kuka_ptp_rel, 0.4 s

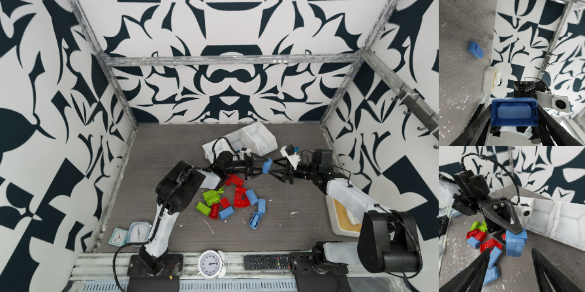R joints 0 78 42 -5 -55 -25, 327 -164 183, 42 83 -38, 84 -51 -18, 63. L joints -39 127 68 58 48 -103, 348 -132 160, 6 -100 -2, 24 0 97, 63. Camera -97 63 884, 61 0 -79, -1 -100 -1

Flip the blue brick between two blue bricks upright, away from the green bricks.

R: PTP_REL {A1 2.50, A2 2.39, A3 -0.10, A4 4.41, A5 2.02, A6 2.48}
R: GRIP(63.9)
L: PTP_REL {A1 0.10, A2 0.14, A3 0.00, A4 0.03, A5 0.03, A6 -0.05}
L: GRIP(51.7)
